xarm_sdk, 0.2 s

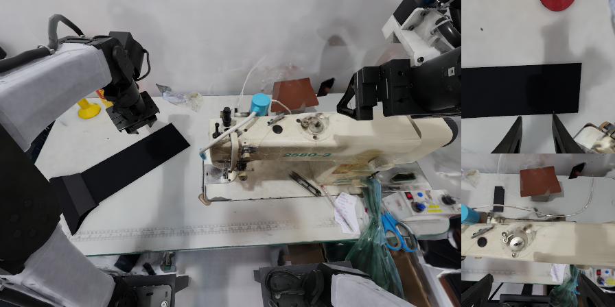R 270 -252 322, 49 1 -87, 2 -100 1, 92. L 405 198 110, 19 12 -97, 56 -83 1, 31. Camera 62 -6 552, 49 -6 -87, -6 -100 3
right.set_servo_cartesian([270.0, -251.8, 322.2, 179.6, -29.5, 1.4])
right.set_gripper_position(850)
left.set_servo_cartesian([405.0, 198.1, 109.6, 179.3, -12.9, 34.4])
left.set_gripper_position(286)

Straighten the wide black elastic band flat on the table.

right.set_servo_cartesian([270.1, -251.8, 322.4, 179.6, -29.6, 1.4])
left.set_servo_cartesian([445.5, 145.4, 74.0, 180.4, -11.3, 36.7])
left.set_gripper_position(280)
